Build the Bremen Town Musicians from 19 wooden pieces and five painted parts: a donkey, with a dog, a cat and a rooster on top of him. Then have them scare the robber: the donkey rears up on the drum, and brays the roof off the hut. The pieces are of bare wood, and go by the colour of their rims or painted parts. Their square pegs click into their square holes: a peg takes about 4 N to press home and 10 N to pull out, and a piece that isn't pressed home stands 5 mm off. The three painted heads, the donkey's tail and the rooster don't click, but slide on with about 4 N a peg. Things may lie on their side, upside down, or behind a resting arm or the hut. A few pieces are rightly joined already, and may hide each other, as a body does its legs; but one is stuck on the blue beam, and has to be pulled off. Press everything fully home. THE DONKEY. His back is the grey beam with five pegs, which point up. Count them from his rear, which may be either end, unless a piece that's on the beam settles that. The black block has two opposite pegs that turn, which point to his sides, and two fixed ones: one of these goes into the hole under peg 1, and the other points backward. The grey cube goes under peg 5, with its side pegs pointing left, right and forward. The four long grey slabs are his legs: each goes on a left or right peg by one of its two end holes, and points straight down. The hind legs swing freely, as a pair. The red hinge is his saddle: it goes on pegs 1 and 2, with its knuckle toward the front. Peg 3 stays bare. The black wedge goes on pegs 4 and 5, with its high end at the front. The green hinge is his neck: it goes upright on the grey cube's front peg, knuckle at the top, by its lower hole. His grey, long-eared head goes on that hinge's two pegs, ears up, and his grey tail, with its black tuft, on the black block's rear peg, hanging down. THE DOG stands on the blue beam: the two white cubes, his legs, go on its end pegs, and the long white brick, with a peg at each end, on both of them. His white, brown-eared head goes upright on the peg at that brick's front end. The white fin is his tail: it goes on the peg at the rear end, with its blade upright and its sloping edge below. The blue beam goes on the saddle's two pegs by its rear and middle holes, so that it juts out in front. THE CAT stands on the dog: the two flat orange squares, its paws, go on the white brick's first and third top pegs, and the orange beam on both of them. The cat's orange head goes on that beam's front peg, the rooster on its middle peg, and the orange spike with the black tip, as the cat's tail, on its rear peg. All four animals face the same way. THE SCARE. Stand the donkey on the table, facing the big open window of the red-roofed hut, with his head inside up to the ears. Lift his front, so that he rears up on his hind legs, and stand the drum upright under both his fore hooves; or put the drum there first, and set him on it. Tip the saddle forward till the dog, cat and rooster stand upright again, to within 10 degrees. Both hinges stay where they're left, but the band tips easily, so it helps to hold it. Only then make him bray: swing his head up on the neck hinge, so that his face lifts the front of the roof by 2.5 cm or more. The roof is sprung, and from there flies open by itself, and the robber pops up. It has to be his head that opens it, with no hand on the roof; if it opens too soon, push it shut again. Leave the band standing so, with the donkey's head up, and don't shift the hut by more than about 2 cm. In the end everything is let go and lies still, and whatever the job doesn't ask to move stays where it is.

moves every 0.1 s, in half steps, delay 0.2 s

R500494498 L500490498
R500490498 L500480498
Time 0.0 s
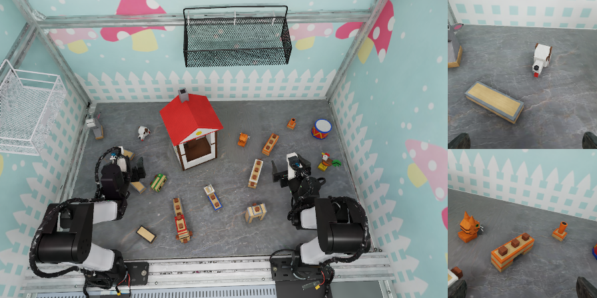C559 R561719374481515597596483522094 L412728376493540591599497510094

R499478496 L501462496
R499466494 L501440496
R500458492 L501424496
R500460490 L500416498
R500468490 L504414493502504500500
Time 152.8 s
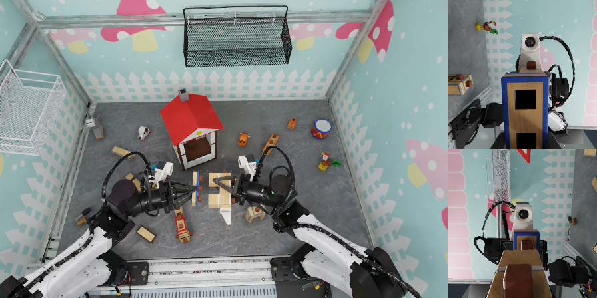C559 R496681332403499525499600501031 L483683326596505526505400500030

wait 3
L505498495502500498490
L510498492503502497490
L514498493505500495490
L513500497505498495490
L513494505505496495490
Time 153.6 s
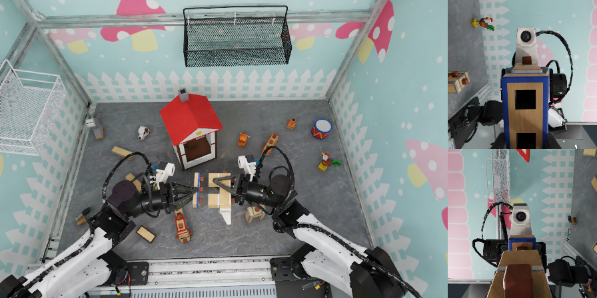C559 R496681332403499525499600501031 L485682324597503524503400498030

L510488510503494497490
L509484514503492497490
L507484516503492497490
L503490515502492498490
L499496514500492500490
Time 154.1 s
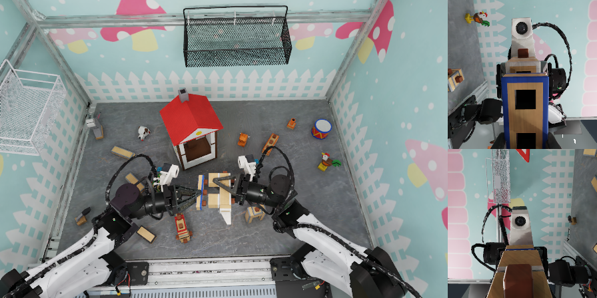C559 R496681332403499525499600501031 L488682323598501522501400497030

L497500512500492500490
L497502512500494500490
L498502510
L498502510
L498502510
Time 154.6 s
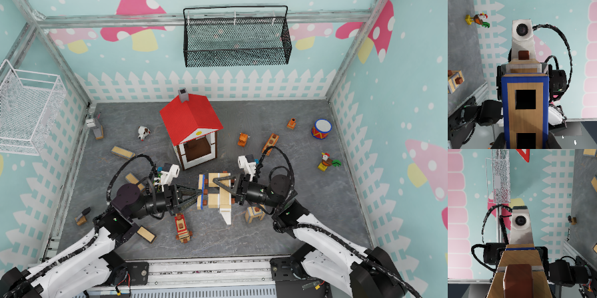C559 R496681332403499525499600501031 L488682323597501523501400496030

L498502510498494502490
L498504510498494502490
L498504510
L498504510498494502490
L498504510498494502490
L498504510498494502490
L498502510
L499502506
L499502504
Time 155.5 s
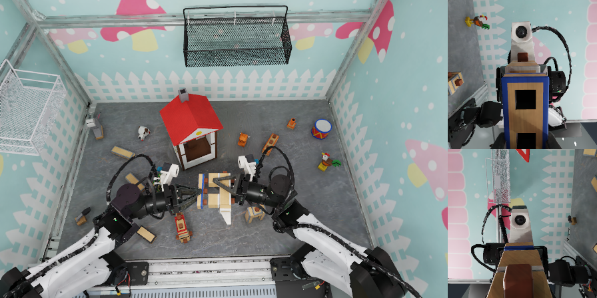C559 R496681332403499525499600501031 L488682324597500524501400496030

L499502504
hold
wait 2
L499502506
L496502507498496500490
L499500504
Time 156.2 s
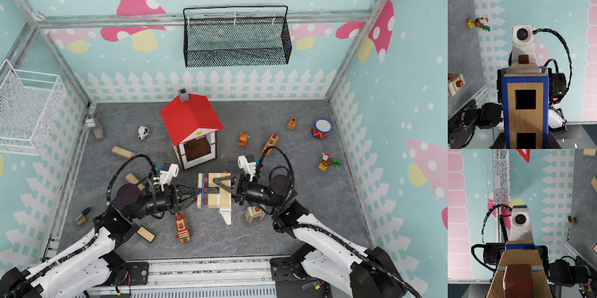C559 R496681332403499525499600501031 L487682324597501525502400497030

L504500499498500500490
L504492501500500498490
L504486501503502497490
L504482501
L506480501
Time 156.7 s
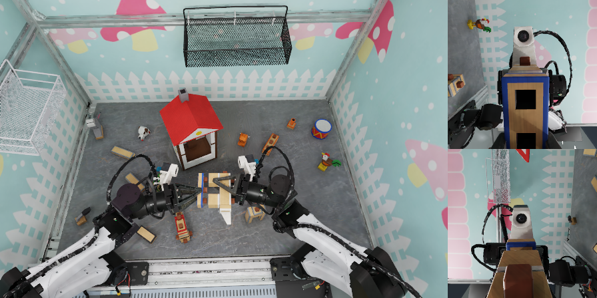C559 R496681332403499525499600501031 L487682324597501526502400498030

L506478499505500495490
L506484499505500497490
L504492499502500498490
L502498500
hold
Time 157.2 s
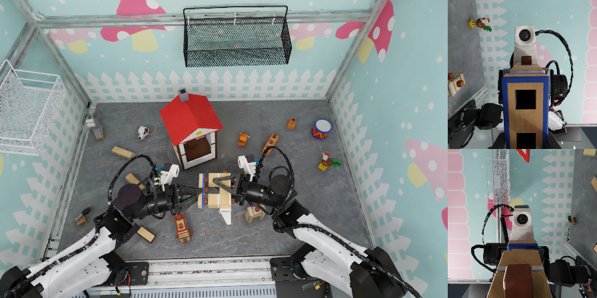C559 R496681332403499525499600501031 L488682324597501525502400499030

hold
hold
hold
hold
hold
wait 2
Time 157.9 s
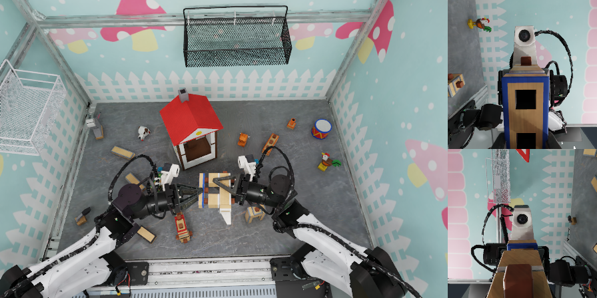C559 R496681332403499525499600501031 L488682324597501526501400498030

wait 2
L500504500
L492496498
L487490495500500498490
L487490495
L491494494
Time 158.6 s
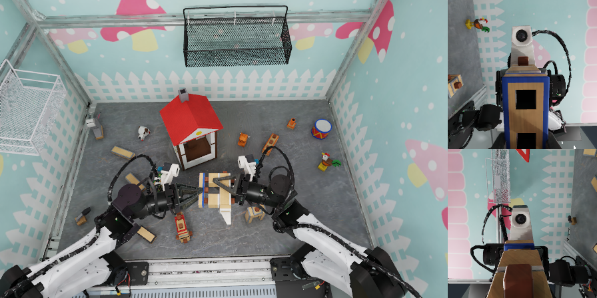C559 R496681332403499525499600501031 L488681324597500526501400497030

L498506500
L502514502493500503490
L503506503
L505496503496500499490
L503488505
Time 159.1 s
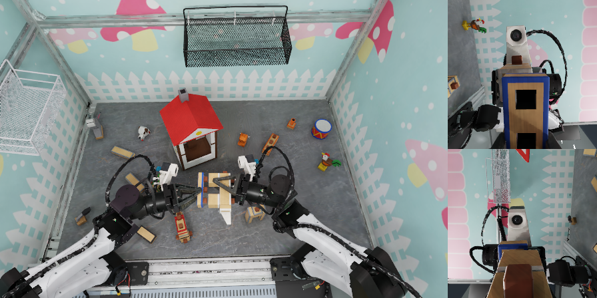C559 R496681332403499525499600501031 L488680324597499526500400496030

L505488503
L506484501
L504490501
L502494502
L500500502498500500490
